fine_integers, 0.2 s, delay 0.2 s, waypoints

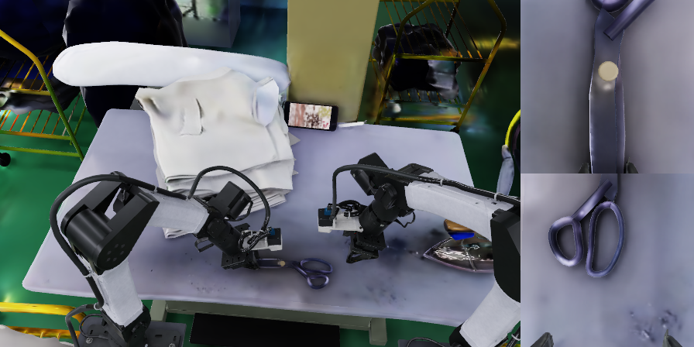R 229 -117 90, -4 35 -93, 100 4 -2, 65. L 216 97 15, 2 -52 -86, -100 -4 1, 20. Camera -297 34 948, 65 6 -76, 8 -100 -1
22905,-11709,9011,-19726,-20513,-3378,6549,21607,9720,1497,19571,-18732,5384,2023

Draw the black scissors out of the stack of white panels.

23027,-11652,9036,-19784,-20399,-3520,6624,21379,9620,1571,19575,-18623,5370,0
